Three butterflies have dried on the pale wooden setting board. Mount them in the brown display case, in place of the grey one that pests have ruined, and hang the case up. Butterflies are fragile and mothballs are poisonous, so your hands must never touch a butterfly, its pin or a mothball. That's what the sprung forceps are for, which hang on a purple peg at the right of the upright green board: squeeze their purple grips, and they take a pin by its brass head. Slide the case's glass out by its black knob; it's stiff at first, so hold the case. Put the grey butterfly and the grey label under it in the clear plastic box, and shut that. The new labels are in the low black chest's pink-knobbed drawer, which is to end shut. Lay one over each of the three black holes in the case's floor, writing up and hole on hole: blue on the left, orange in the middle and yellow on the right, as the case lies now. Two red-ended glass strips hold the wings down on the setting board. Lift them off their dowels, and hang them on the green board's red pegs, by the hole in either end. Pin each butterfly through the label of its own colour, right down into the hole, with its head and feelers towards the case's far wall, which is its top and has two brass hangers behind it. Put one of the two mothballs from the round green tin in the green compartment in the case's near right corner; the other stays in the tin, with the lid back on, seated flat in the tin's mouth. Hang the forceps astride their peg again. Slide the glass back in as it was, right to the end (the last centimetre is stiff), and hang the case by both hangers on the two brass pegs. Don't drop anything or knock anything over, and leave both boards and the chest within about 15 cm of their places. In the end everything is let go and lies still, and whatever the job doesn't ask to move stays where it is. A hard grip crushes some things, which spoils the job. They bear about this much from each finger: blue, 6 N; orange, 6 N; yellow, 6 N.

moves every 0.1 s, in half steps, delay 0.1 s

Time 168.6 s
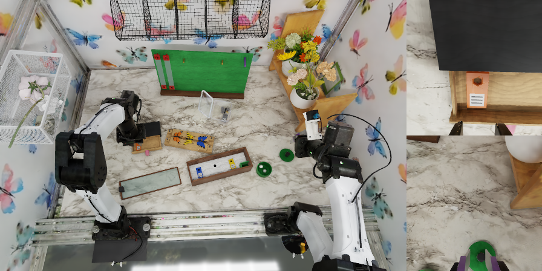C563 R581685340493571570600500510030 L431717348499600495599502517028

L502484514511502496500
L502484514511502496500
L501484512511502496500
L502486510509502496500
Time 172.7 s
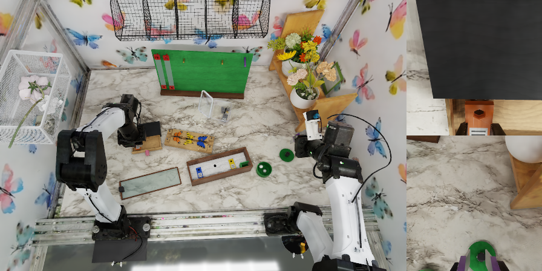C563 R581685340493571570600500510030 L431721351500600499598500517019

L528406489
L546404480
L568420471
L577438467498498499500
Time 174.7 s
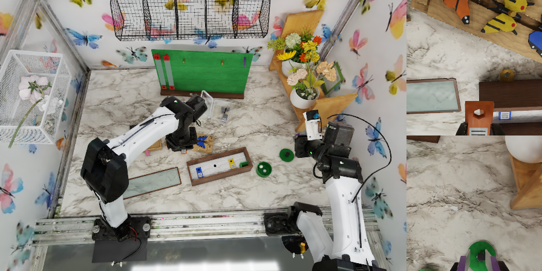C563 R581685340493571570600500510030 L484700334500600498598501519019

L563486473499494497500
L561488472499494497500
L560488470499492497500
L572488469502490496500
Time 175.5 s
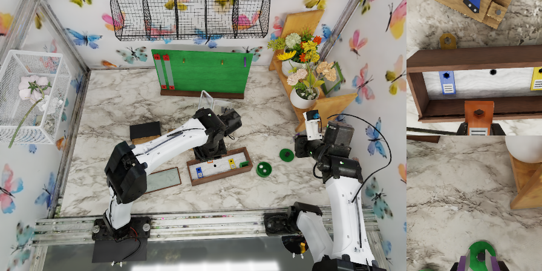C563 R581685340493571570600500510030 L506700324502600500598498520019

L524506496502494501500
L516514499501494503500
L516518499
L516518499
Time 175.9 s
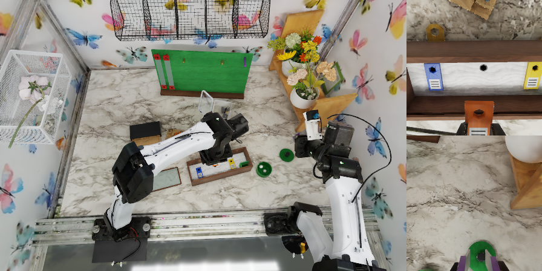C563 R581685340493571570600500510030 L509703324500600500597500524019

L514512498
L509512500
L504516500
L500520500
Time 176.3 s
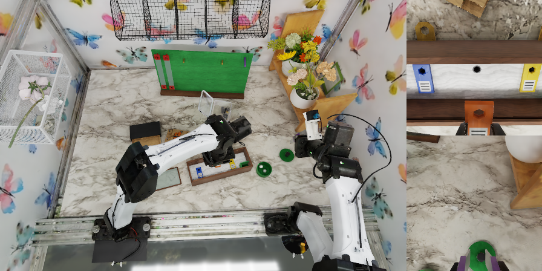C563 R581685340493571570600500510030 L511704324502600501597498524019

L496522498
L496516498
L496512498
L496508498
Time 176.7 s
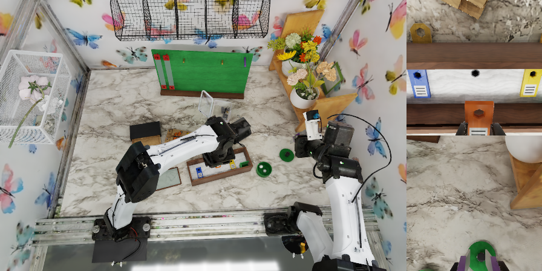C563 R581685340493571570600500510030 L511706324502600501597498524019

L495508497
L494508495
L494506495
L495506497
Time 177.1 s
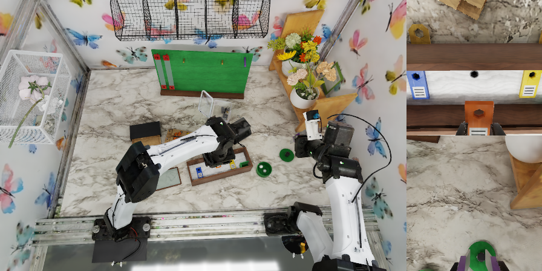C563 R581685340493571570600500510030 L511707324502600501597498524019

L496502498
L496502498
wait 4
L500512500
L501524498
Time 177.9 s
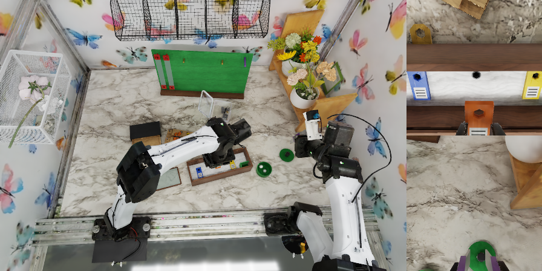C563 R581685340493571570600500510030 L510708324501600501597499524019

L501540498499498502500
L506542501
L509538504
L511530505
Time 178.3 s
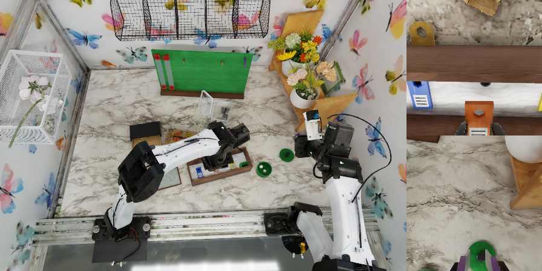C563 R581685340493571570600500510030 L509714322497600499597503525019

L513522506503500495500
L511514505503500495500
L509514504
L509514504
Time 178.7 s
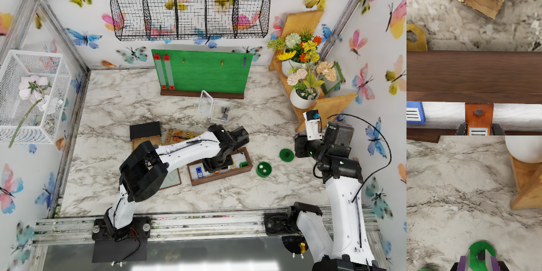C563 R581685340493571570600500510030 L509718323498600500597502525019

L509514504
L507514504
L505516503
L505514503
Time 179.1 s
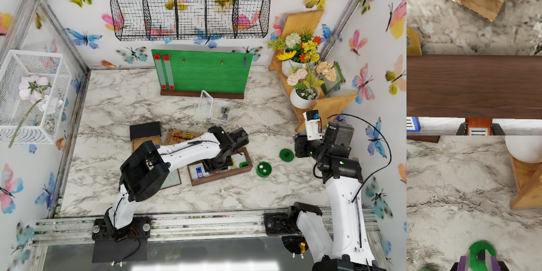C563 R581685340493571570600500510030 L509720323499600500597502525019

L507508504
L507504504
L507500504
L505500503
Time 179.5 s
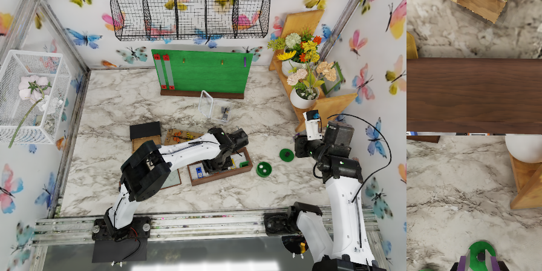C563 R581685340493571570600500510030 L510721323499600500597501525019

L505500503
L504500502
hold
hold
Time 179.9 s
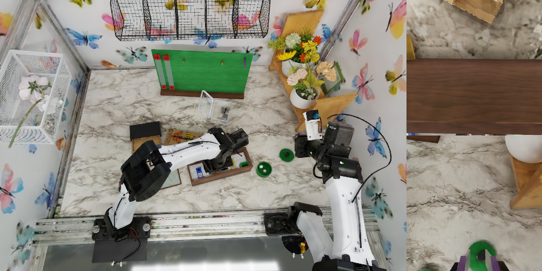C563 R581685340493571570600500510030 L510721323500600500597500525019

hold
hold
R487502504498494499500 L500500500500500500514
R473502509496488498500 L500500500500500500508
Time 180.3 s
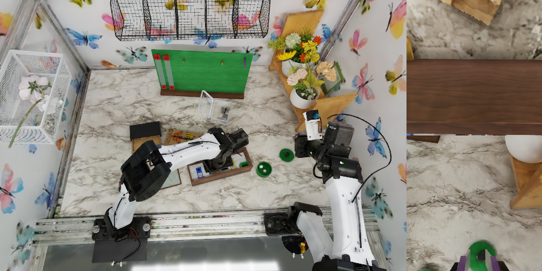C563 R581685340493571570599500510030 L510721323500600500597500525023

R448504519493476496500 L498488499
R429500525492470494500 L496474498
R448490523496478494500 L498474499
R446486522497478492500 L499454502
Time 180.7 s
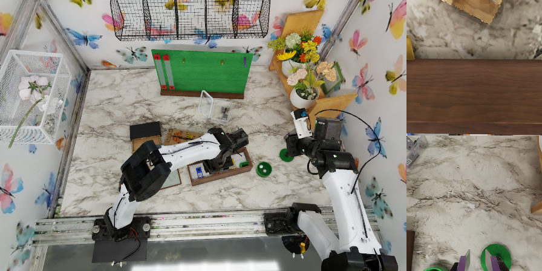C563 R570688342483576563597500526030 L510721323499600500597501525028

R443488525497476492500 L502432505
R433492527496474491500 L504424506
R428496527496472491500 L500418504
R426494528498474490500 L493414501
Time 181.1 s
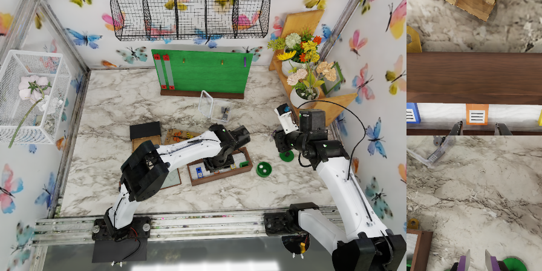C563 R560688345477579557592498539030 L511715323499600500597501525028

R421492532499472488500 L492408498503500495500
R419490533502474487500 L481414502506502492500
R419490536504476488500 L469420504509502491500
R418490535505476489500 L460426509512504490500
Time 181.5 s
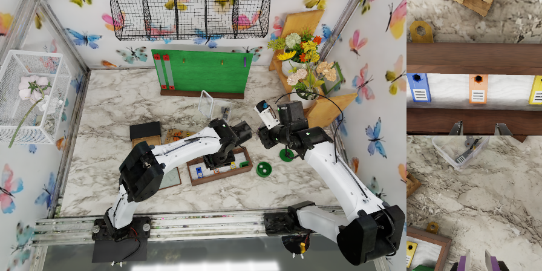C563 R546689349472582551584495554030 L510707323500600501597500525028

R444490528506484492500 L464444509508504493500
R443490529507486490500 L451460513509506496500
R436490530507486490500 L439472514510506498500
R419492538508480488500 L424476518512508499500
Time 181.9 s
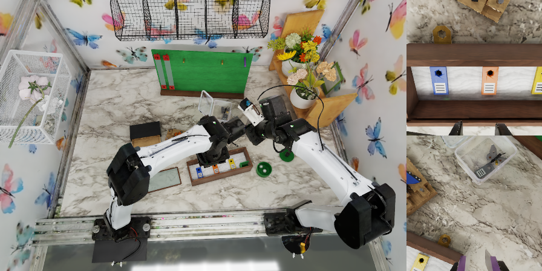C563 R534689353471583548577491563030 L501704323499600502597501524028

R438494529506486492500 L447468521513508496500
R442496531507486490500 L452468525517508493506
R438496534508486488500 L448476523520510492506
R421498541508482488500 L430484523519510494500
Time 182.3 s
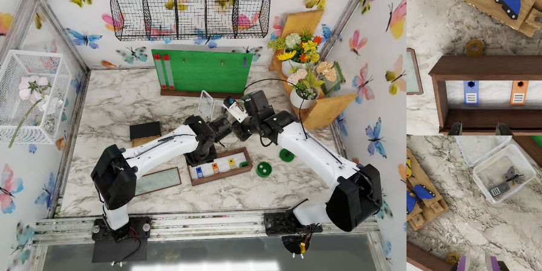C563 R525689357470583547572488568030 L493704324499600505597500523033

R440500530507486490500 L448478523519508494500
R441502524506486496500 L453478528521508495500
R434500521504484500500 L450482529521510493500
R412498523504480502500 L431490526522510496500
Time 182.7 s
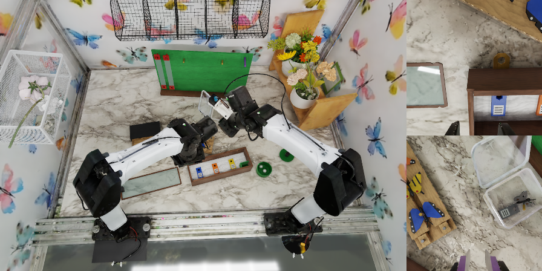C563 R515691360469584545566485574030 L483705326498600510598499521033

R428498518504482502500 L446484527521508495500
R426500505501482507500 L448482528522510496500
R422500495496480512500 L445488530524510496500
R403498494495476515500 L425494529526510497500
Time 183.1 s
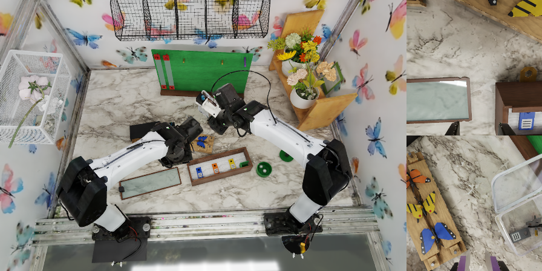C563 R502691362462583542559487580030 L470707327498599516598499520033

R420498494496480513500 L446488527523508498500
R430500487494484513500 L449486530526510497500
R436500481493486514500 L445492533530510499500
R426498478490484515500 L424500531530508502500
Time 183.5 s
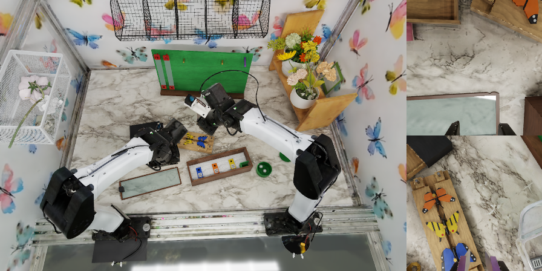C563 R494692361456582537553491584030 L461709329498598522598498518033

R438500480491488513500 L444492532527506500500
R451508482490492511500 L450492538530508502500
R464514482490496511500 L447500543531508504500
R466518483491498509500 L438506538530506506500
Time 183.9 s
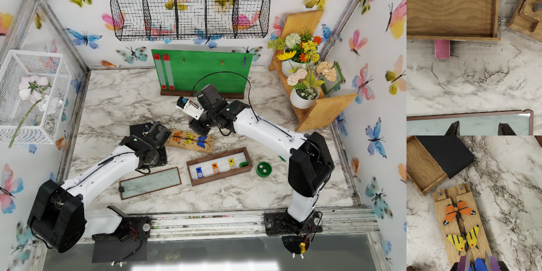C563 R487692358450580531550497587030 L450712330495595529598499518033

R473530487492498507500 L448512546529506505500
R479542487492498503500 L463516555529506505500
R489542490493498501500 L482516558524506501500
R491534491494498499500 L495516555521506499500
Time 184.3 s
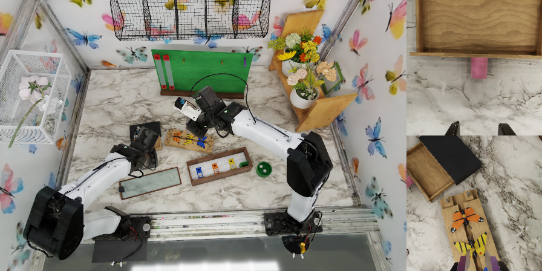C563 R485694358447579530550500587030 L442719333492593535598502519033

R491524491 L502514555516506499500
R492518494 L503514553514506498500
R493518492 L500506558514506498500
R493518492 L499500564514504498500
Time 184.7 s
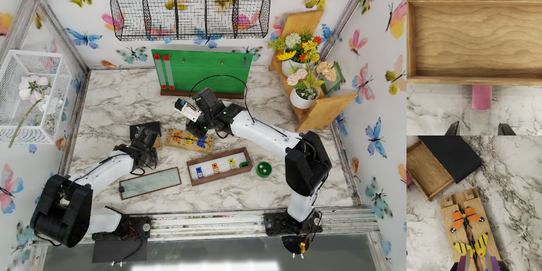C563 R484695358447579530549500587030 L441724337491593536598503518033

R496518491 L499492573513504496500
R497514492 L501482583513506496500
R500500500500500500500 L500500500500500500500
R500500500500500500500 L500500500
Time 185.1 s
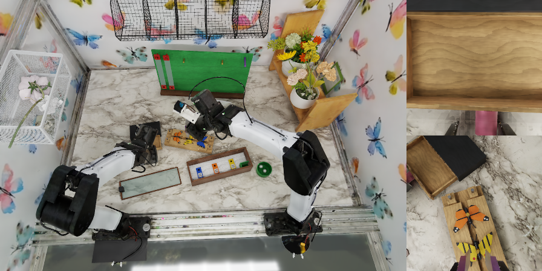C563 R484697357447580528549502587030 L440725342490593536598503519033

L499502479
L498500486
L497500487
L497500487
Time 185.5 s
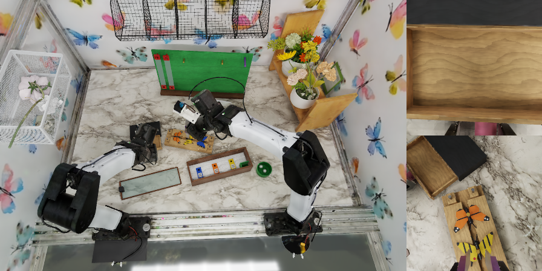C563 R484697357447580528549502587030 L440726341490592537598503519033

R499506502500500496500 L500494491501502498500
R500512504500500491500 L504486493506504496500
R498518504501500489500 L504484506507504495500
R499514506501500489500 L504480522509506496500
R500504509504502493500 L504480547509506496500
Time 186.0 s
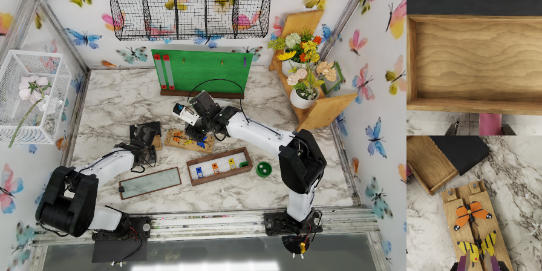C563 R483702356450583526548502587030 L439726340490592537598503518033

R501500512504502496500 L504480564509506496500
R501494512 L504480560510504494500
R500496509 L504480563512506495500
R500498509 L504482558511506496500
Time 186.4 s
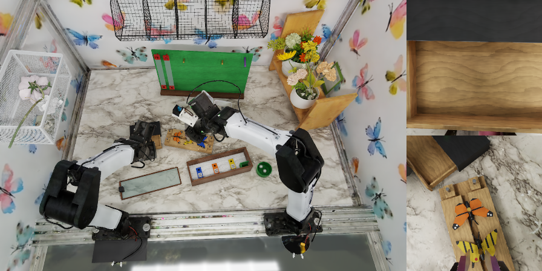C563 R483703356451583526549502587030 L439726344491593536598503518033

R500500509 L504480564511506496500
R500500509 L505482556513504497500
R501502507 L504482551513504497500
R504502506 L503482548511504496500
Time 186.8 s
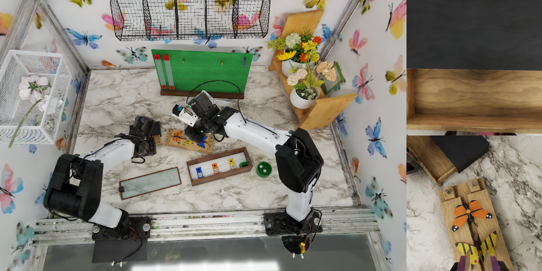C563 R483703356451583526549501587030 L438726348491593536598503517033

R504502506 L504482551511504496500
R504502506 L503482548511504496500
R504502504 L504482547511504496500
R504500504 L504482547511504496500
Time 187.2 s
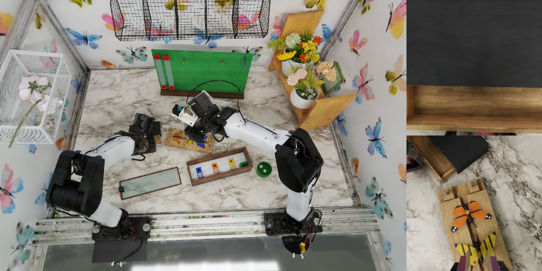C563 R483703357451583527549501587030 L438726351491593536598503517033

R503500504 L504482547511504496500
L504482540511504496500
L504482536513504497500
L506482532513504497500
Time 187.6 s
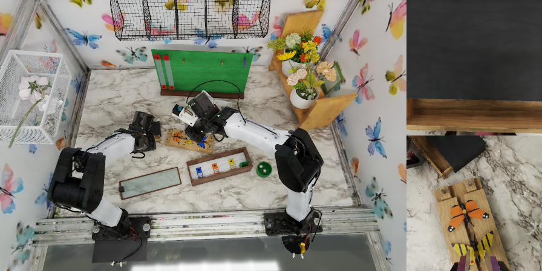C563 R483703357452583528549499587030 L438726353491593536599502517033

L506482532513504497500
L504482531511502496500
L505484530511502496500
L504486524508502497500
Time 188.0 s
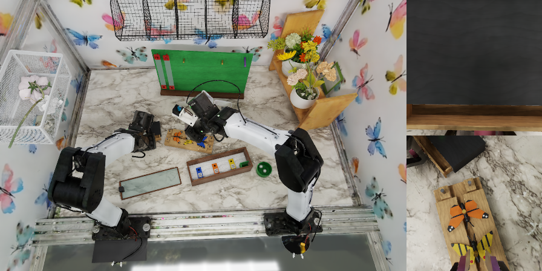C563 R483703357452583528549499587030 L438725355492592538599501516033

L504490515505502498500
L503494508
hold
hold
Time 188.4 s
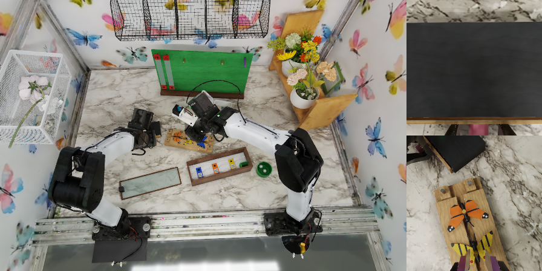C563 R483703357452583528549499587030 L439723357494591541599500515033

hold
hold
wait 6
R500498500500500500488 L502496487
R500498500500500500488 L505490476
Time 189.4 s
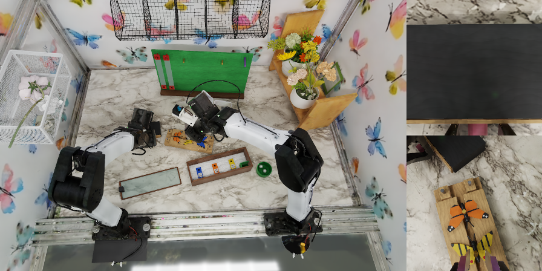C563 R483703357452583528549499587026 L439724357494591541599500515033

R500490500500500500492 L507478468
R500482500 L506464461
R499472502 L502442465
R499462502 L497430470
